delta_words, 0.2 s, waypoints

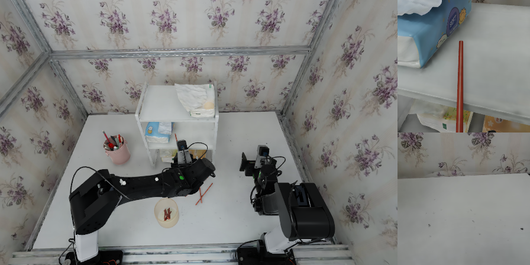R 238 749 500, 1 19 98, 100 4 -2, 93. L -72 712 479, -25 32 92, 97 2 25, 28. Camera 875, 0 77 64, 100 0 0

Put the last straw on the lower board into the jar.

R right 0 L near 1 cw 1 close 28
